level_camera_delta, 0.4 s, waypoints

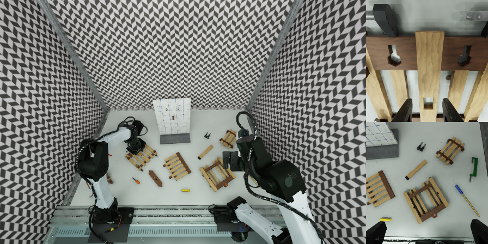R 210 561 277, -2 77 64, 100 2 1, 92. L -288 856 452, 0 100 -1, 63 1 78, 32. Camera 887, -1 77 63, 100 1 0

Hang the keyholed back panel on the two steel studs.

L501503502501501500499
